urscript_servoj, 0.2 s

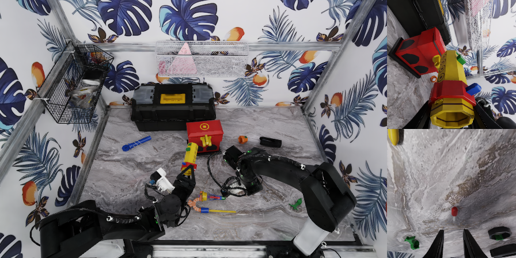R joints 37 99 63 -58 15 -74, 248 -172 59, 9 -25 -96, 93 36 -1, 26. L joints -63 74 14 56 -45 -77, 249 77 192, 95 -30 -5, -4 -27 96, 48. Camera -122 54 900, 63 1 -78, 1 -100 0
servoj([0.6411, 1.7307, 1.0942, -1.0076, 0.2592, -1.2851]) # right
rq_move(184) # right
servoj([-1.1056, 1.2915, 0.2467, 0.9748, -0.7928, -1.3511]) # left
rq_move(121) # left

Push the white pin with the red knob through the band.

servoj([0.6317, 1.7323, 1.0763, -0.9734, 0.2528, -1.2967]) # right
rq_move(185) # right
rq_move(151) # left
